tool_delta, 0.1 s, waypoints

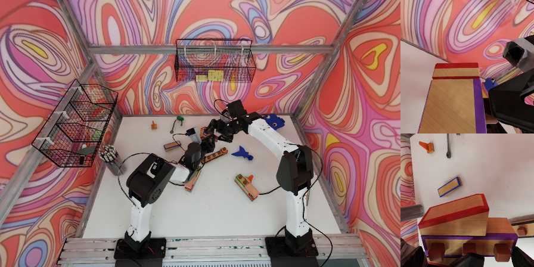R 65 720 574, -64 72 24, 75 66 2, 90. L 51 742 576, 46 9 88, 64 -72 -26, 43. Camera 891, 0 78 63, 100 0 0

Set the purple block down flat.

R504499500501501502501 L500500500500500499457
